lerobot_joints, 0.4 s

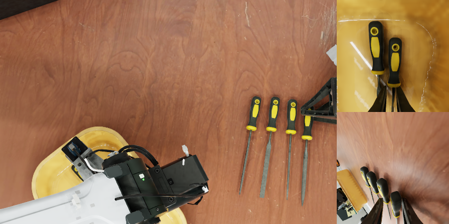R joints 0 133 100 -68 -41 -10, 399 -201 22, -15 65 -74, 2 -75 -66, 29. L joints -54 106 64 -54 -14 -109, 204 99 17, 12 24 -96, 82 -57 -4, 14. Camera 144 0 756, 28 5 -96, 18 -98 0
{"right_j1.pos": -0.5, "right_j2.pos": 133.4, "right_j3.pos": 99.6, "right_j4.pos": -67.6, "right_j5.pos": -41.0, "right_j6.pos": -9.9, "right_grip.pos": 31, "left_j1.pos": -53.7, "left_j2.pos": 106.3, "left_j3.pos": 63.6, "left_j4.pos": -54.4, "left_j5.pos": -14.5, "left_j6.pos": -109.4, "left_grip.pos": 16}

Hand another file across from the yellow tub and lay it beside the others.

{"right_j1.pos": -2.2, "right_j2.pos": 133.1, "right_j3.pos": 106.2, "right_j4.pos": -76.3, "right_j5.pos": -37.3, "right_j6.pos": -12.4, "right_grip.pos": 22, "left_j1.pos": -53.9, "left_j2.pos": 108.7, "left_j3.pos": 64.2, "left_j4.pos": -54.6, "left_j5.pos": -14.5, "left_j6.pos": -109.6, "left_grip.pos": 15}
